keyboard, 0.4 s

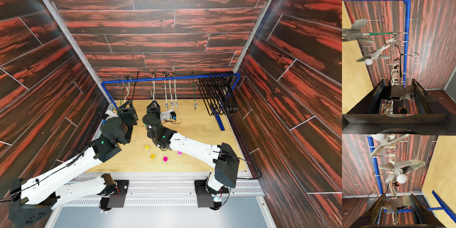R -93 439 408, -5 3 100, 0 100 -3, 54. L -206 394 367, -6 -2 100, 1 -100 -2, 53. Camera 796, 0 79 62, 100 0 0

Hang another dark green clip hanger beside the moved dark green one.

R> x12 L> d2 f3 s41 i2 q1 l2 x11
